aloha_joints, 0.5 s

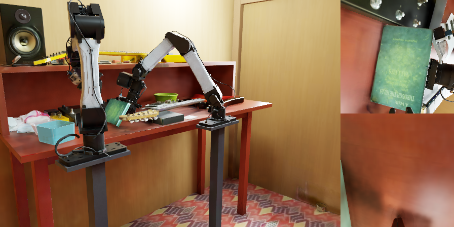R joints 29 121 80 -33 -19 33, 364 -45 13, 7 42 -90, -2 -91 -42, 0. L joints -21 87 60 -24 26 -45, 341 102 151, 36 -60 -71, 11 -73 67, 12. Camera -748 692 312, 71 -67 -21, -68 -73 0
[-0.365, 1.526, 1.041, -0.425, 0.450, -0.784, 0.13, 0.505, 2.111, 1.400, -0.573, -0.338, 0.580, 0.00]

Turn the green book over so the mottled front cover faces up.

[-0.359, 1.488, 1.042, -0.422, 0.473, -0.762, 0.13, 0.469, 2.094, 1.440, -0.771, -0.269, 0.510, 0.00]
